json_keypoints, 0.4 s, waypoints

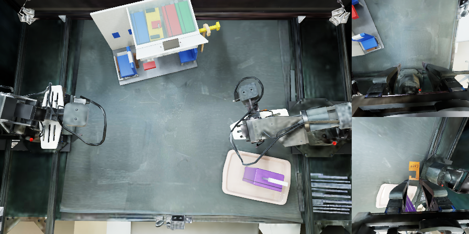R -8 -254 132, 21 -39 -90, 22 -87 44, 28. L -16 278 204, 0 -30 -95, -100 0 0, 62. Camera -112 0 867, 17 1 -99, 1 -100 -1
{"right": {"points": [-33.8, -206.8, 239.8, -13.8, -233.0, 122.0, -3.1, -274.9, 142.8]}, "left": {"points": [-16.9, 314.0, 319.0, -57.5, 277.9, 204.4, 24.6, 278.2, 204.6]}}

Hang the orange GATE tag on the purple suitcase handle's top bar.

{"right": {"points": [-43.3, -196.8, 280.2, -57.2, -243.8, 169.2, -34.3, -268.4, 182.6]}, "left": {"points": [-16.8, 314.1, 318.9, -57.8, 278.1, 204.2, 25.2, 278.4, 204.5]}}
